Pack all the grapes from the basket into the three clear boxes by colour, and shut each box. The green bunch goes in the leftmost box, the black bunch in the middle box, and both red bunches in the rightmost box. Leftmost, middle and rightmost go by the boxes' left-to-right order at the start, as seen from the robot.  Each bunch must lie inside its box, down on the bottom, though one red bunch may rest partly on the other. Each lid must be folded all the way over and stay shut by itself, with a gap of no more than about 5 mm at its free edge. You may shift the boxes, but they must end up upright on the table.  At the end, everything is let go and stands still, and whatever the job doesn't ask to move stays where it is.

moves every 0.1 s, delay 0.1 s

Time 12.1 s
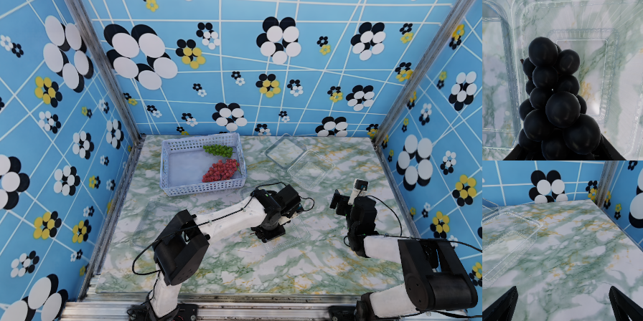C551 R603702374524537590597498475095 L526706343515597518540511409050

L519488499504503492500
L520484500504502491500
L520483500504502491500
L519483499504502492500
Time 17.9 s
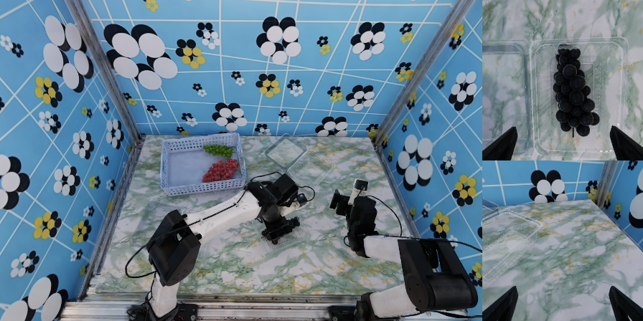C551 R603702374524537590597498475095 L530697346532594516538503408090

L474488507484491481500
L476493505484491479500
L480492507486492477500
L482489509488492475500
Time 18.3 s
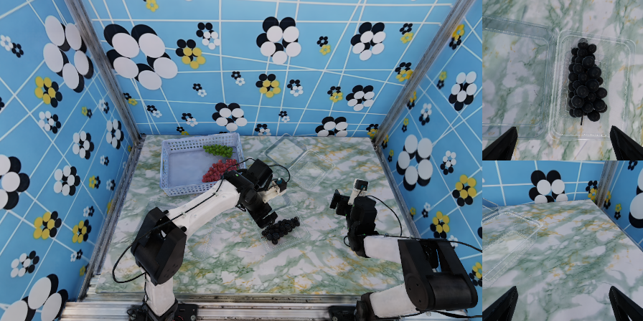C551 R603702374524537590597498475095 L519695352546589506549481415090

L484486511490492474500
L484485512491493473500
L484485513492493472500
L482485514493493471500
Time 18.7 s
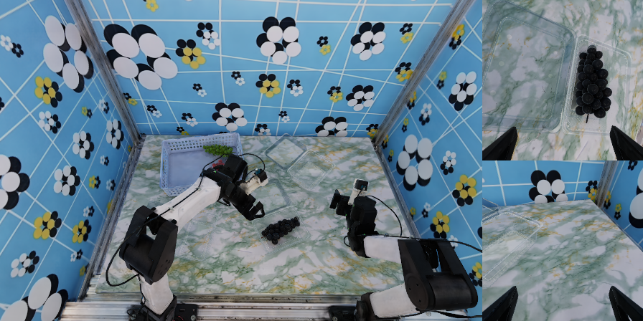C551 R603702374524537590597498475095 L513695357561579504552464422090

L481484514494494470500
L479484514495495469500
L478485514497495468500
L480493511498497471500
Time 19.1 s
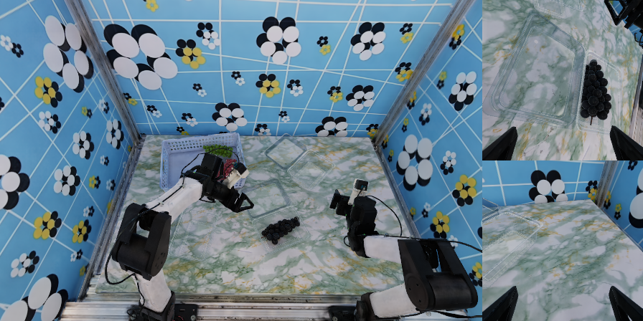C551 R603702374524537590597498475095 L503695365580560507548445431090

L484501508499498475500
L492509506500500480500
L497515503499501484500
L499516501500501487500
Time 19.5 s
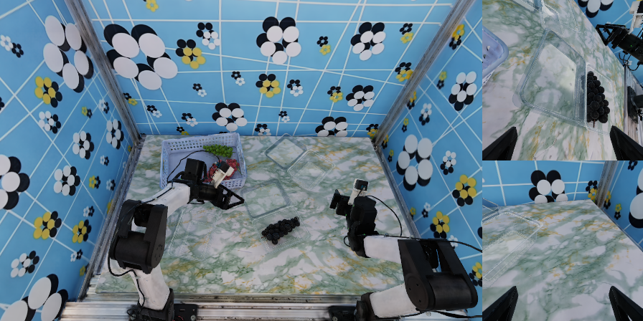C551 R603702374524537590597498475095 L498698368588546510541437434090

L499510500500501490500
L500507500500501492500
L501505500500501493500
L502507498499501494500
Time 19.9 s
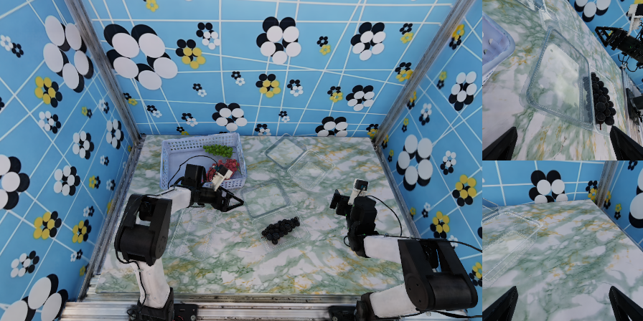C551 R603702374524537590597498475095 L498703369591541510537435433090

L502509496498501495500
L503508495498501496500
L503508494498501496500
L503508494497501496500
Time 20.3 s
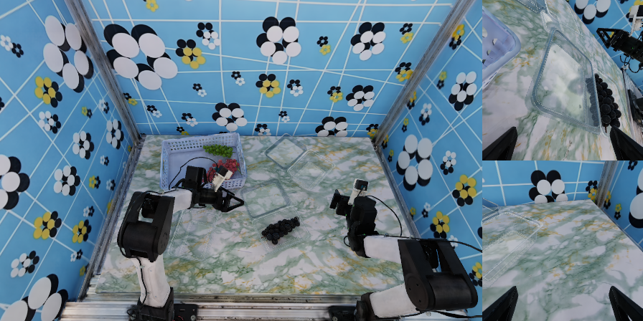C551 R603702374524537590597498475095 L499705370591539512536436432090

L502506494497501496500
L501504494497501496500
L501502492497501497500
L501502492497502497500
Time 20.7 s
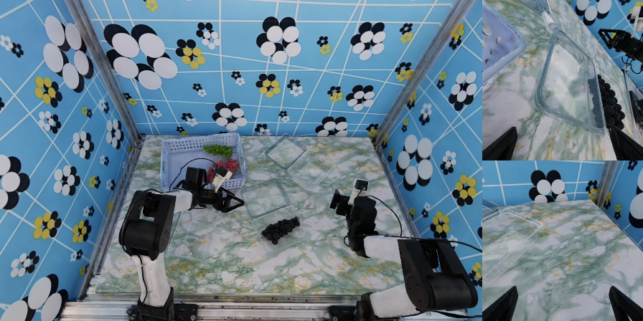C551 R603702374524537590597498475095 L499706371592538513536436433090

L501502492497502497500
L501502492497502497500
L501502492497502497500
L500502495497501498500
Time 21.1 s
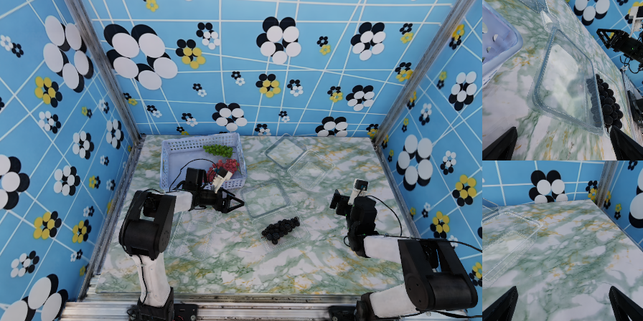C551 R603702374524537590597498475095 L499707370592537511534434433090

L500500498
hold
hold
hold
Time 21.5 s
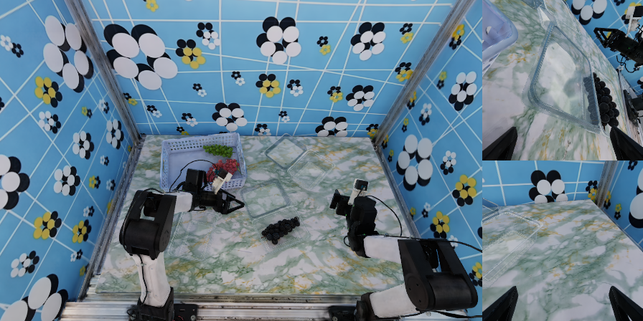C551 R603702374524537590597498475095 L499707369593536510533432434090

hold
L510501508503498501500
L521503516507497501500
L528506515506497501500
L530509513504497501500
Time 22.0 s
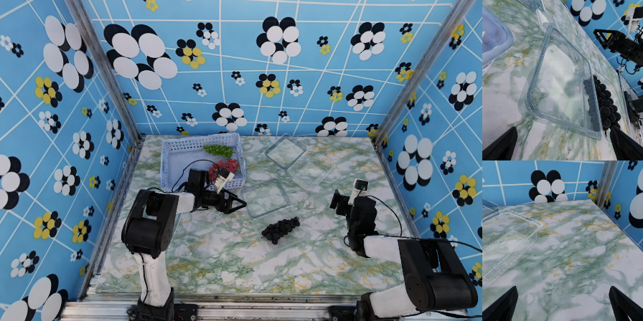C551 R603702374524537590597498475095 L503708370593535510532433433090

L524507510501496501500
L518505509500497501500
L508498505498498502500
L501493502497499502500
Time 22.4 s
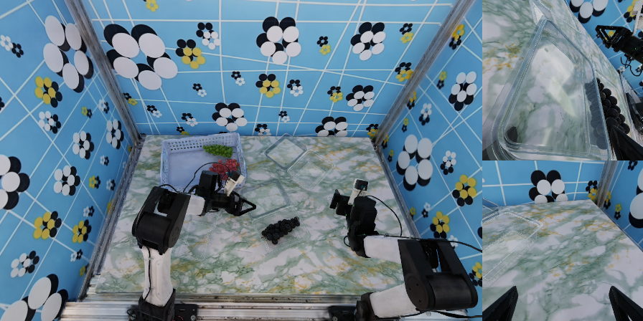C551 R603702374524537590597498475095 L511711369593535508531431434090

L497483503498498502500
L496474504
L498465506
L500459508503499501500
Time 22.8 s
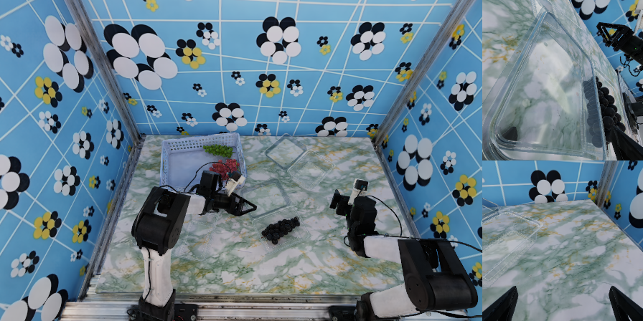C551 R603702374524537590597498475095 L511710368593537506532428438090

L501459507503499501500
L501462504502498501500
L501464501502498502500
L501463500502498502500
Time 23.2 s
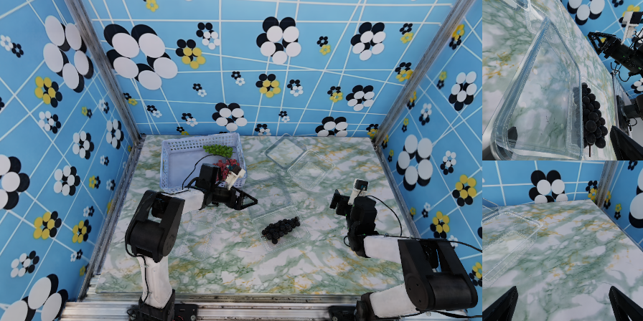C551 R603702374524537590597498475095 L511701369593537506532428438090

L501463500503497502500
L502462499503497502500
L504464495503497502500
L505465494503497502500
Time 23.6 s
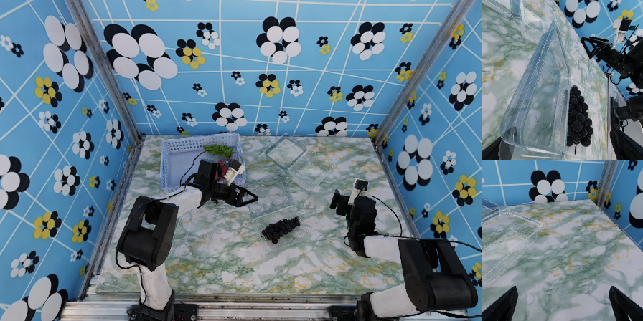C551 R603702374524537590597498475095 L511693367593537507533428439090

L505466491504497502500
L505467490504497503500
L505469488503496503500
L505472486503496504500
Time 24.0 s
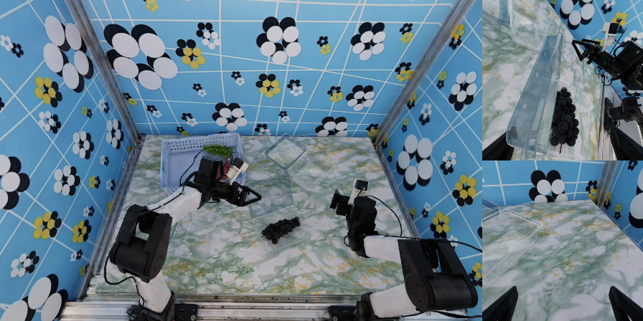C551 R603702374524537590597498475095 L513685363592538507534429438090

L506475485502496504500
L506479483502496505500
L507483482501496507500
L507486481501496508500
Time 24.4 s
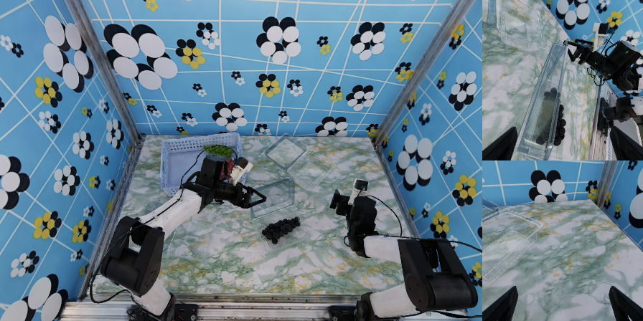C551 R603702374524537590597498475095 L516679358591540508536430438090

L508489481501495508500
L508489481502495508500
L510487483504495506500
L510486485506495505500
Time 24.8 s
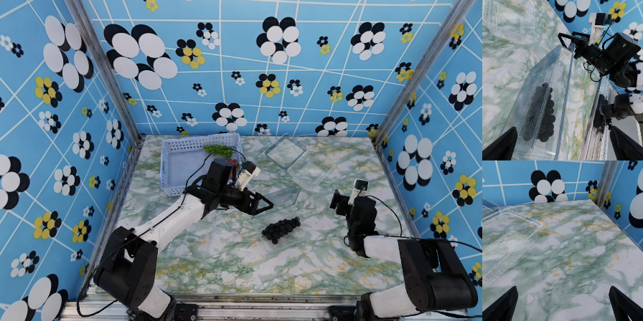C551 R603702374524537590597498475095 L521676350589546508540433438090

L513487484507494503500
L516488482508494501500
L518493480508494499500
L519496481508494497500
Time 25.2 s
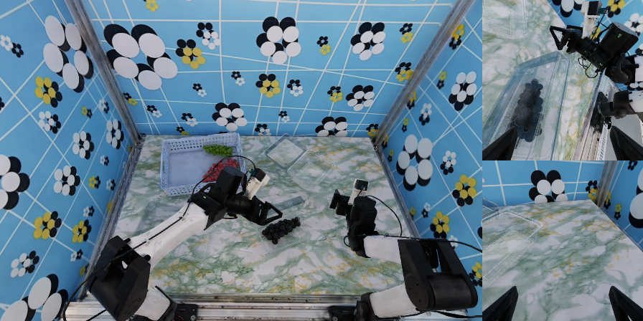C551 R603702374524537590597498475095 L526676342587548508542435436090

L518502483507494496500
L518506485507494495500
L516510488506495495500
L514512490506495495500
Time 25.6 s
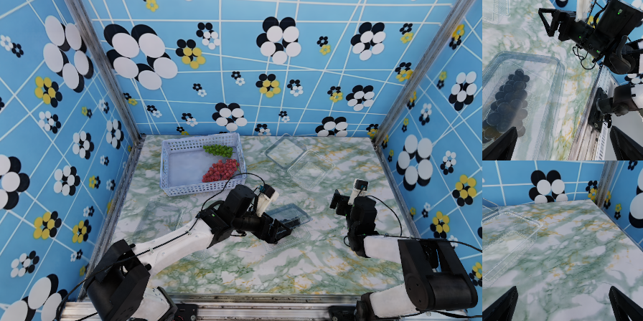C551 R603702374524537590597498475095 L533684331587548508541436435090

L510503499506495495500
L509505502506495496500
L508507504505496497500
L506507503504496498500
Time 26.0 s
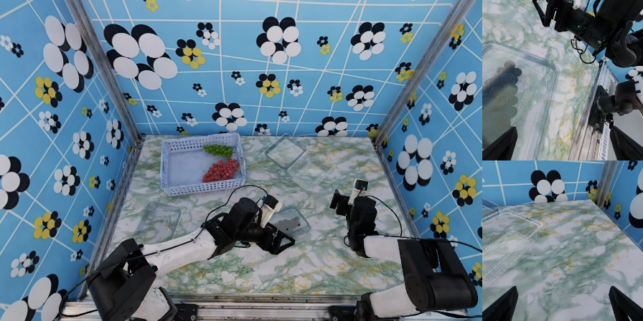C551 R603702374524537590597498475095 L535688328588546508540435435090

L505509503504497499500
L504507505504497498500
L504507504504497498500
L503506504504497499500
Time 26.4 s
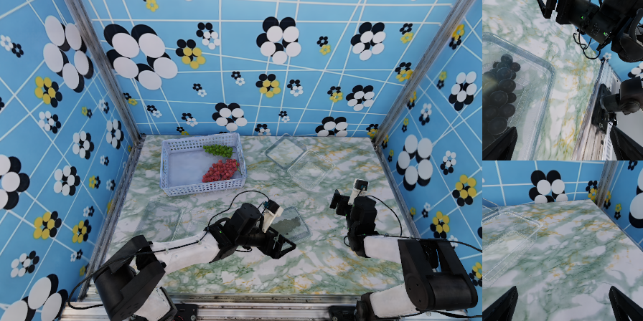C551 R603702374524537590597498475095 L536694326588547508540435435090

L502503504504498499500
L501501505503498500500
L499502505503498500500
L498505504502498501500
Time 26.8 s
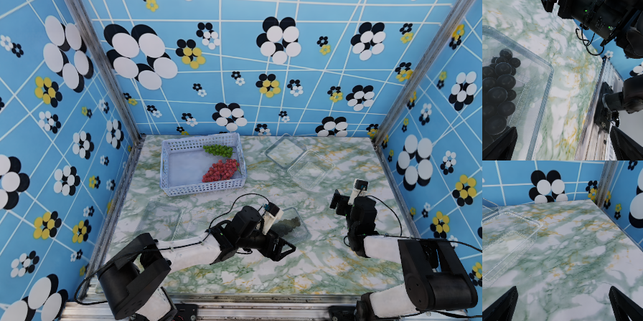C551 R603702374524537590597498475095 L537695326588547507540435435090

L497507503501498502500
L497508503501498503500
L496508502501498503500
L496508503501498503500
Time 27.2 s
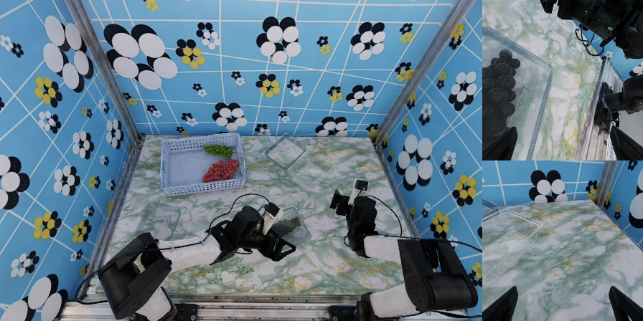C551 R603702374524537590597498475095 L537696326589546508539435435090

L496508503501498503500
L496508503501498503500
L496508502501498503500
L496508502501498503500
L496507502501498503500
L496507503500498503500
L497507502500498503500
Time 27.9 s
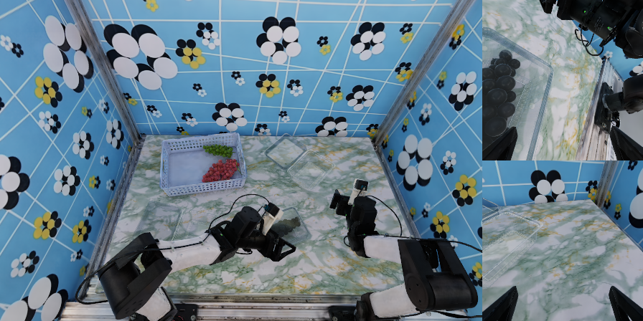C551 R603702374524537590597498475095 L537696326589546508539436434090

L497507501500498503500
L497507501499499503500
L497506502499498503500
L497506501499499502500
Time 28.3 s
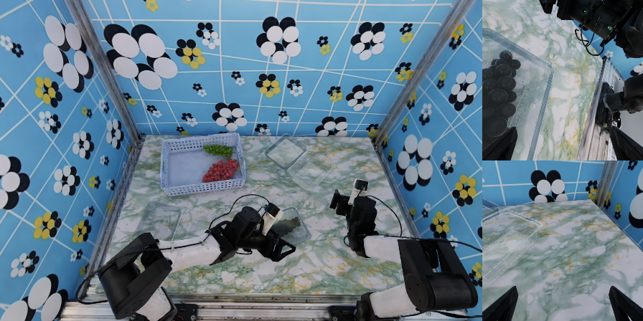C551 R603702374524537590597498475095 L537696326589546508539436434090

L498506500
L498506500
L498505499
L498505499
L498505499
L498505499
L498505499
L498504499
L499504500
L499504500
L499504500
L498504500
L498504499
L499504499
L498504499
L498504500
R491493506496496497495 L495490500
R482486513492492494495 L492476501
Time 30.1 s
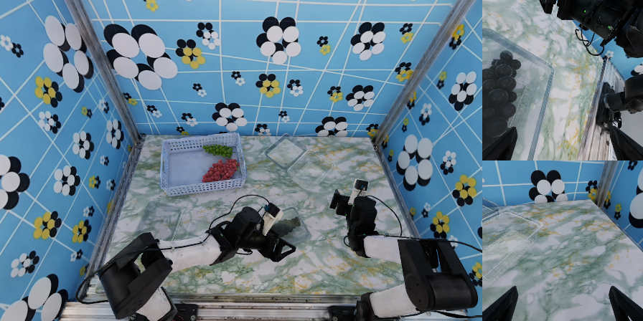C551 R603703374524538589597498475093 L537696326588546508539437433090

R472476516488487491492 L487470505499499503500
R467471516486484489492 L485464510500499502500
R467480508483483487492 L483461520503499500495
R467491502480482486492 L483457528507499499495
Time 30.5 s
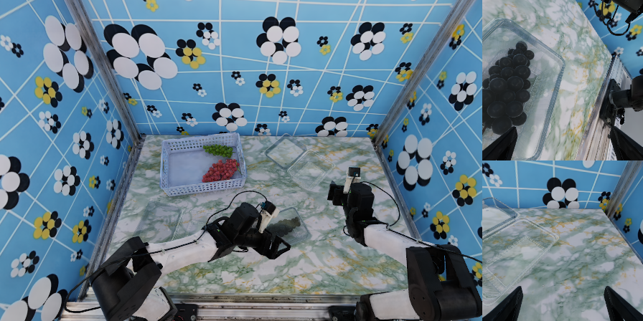C551 R595692381518541590598490485083 L531696328583556509549438438089

R467503499478481486492 L482452532509500497492
R467506499479481487492 L484447533511502495492
R467508502480480487492 L484445532512504494492
R466512504480479487492 L484445531512505493492
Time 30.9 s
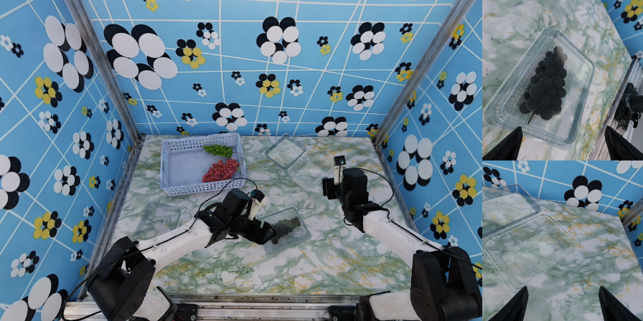C551 R585688384508554584597476507071 L520695339574565515561444443077

R465514504481479487492 L485448530512506493492
R465512504482479487492 L485451530512506493494
R465512504483478488492 L486455530511506494500
R465513505483478488492 L486459531510506494500
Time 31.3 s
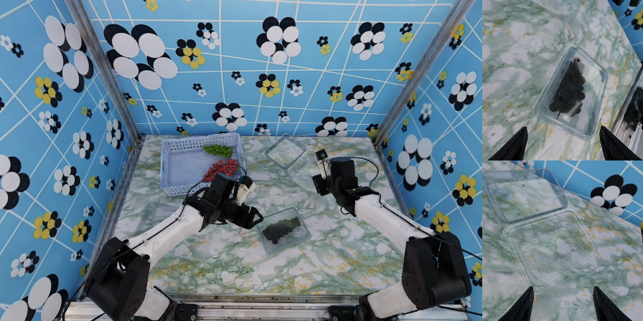C551 R574689388500566575590467529059 L510690349571568518565449444068

R466519504483477488492 L486462532510505494500
R465523503483477488492 L486463533510505494500
R466529502484477489492 L486463534511505494500
R467531502484478490492 L486462535511506494500
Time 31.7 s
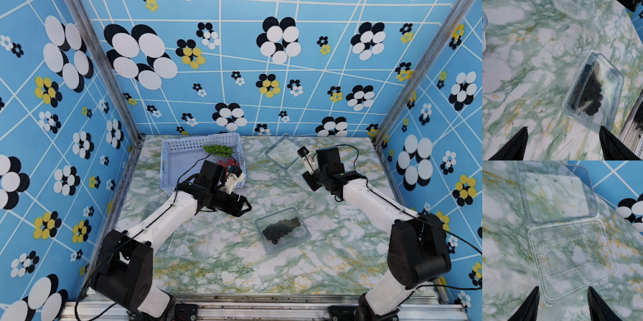C551 R565694392493575565578463551047 L500690358566572519569451446068

R473532503487482493492 L486462536512505494500
R479531505490486495492 L485462537512505494500
R487521501494491497492 L485463537511505493500
R491511500496494499492 L485464538511505493500
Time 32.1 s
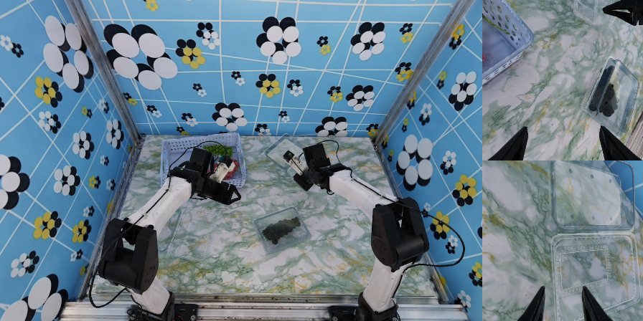C551 R559703395491582556568464564036 L491689368563575520571454447068

R493503499498496500494 L484466538511505493500
R493501499498497501500 L484467538511505494500
R493501499498497501500 L484470538512504494500
R493501499498497501500 L484473539512504493500
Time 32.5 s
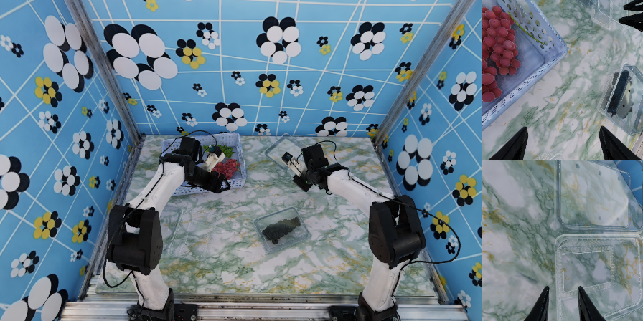C551 R559703395490582556567464565030 L482689378560577520573456449068

R494502498498497500500 L485478538512504493500
R496504497 L486480539512503493500
R499504497 L487484539512503493500
R500502499 L487486540513503493500
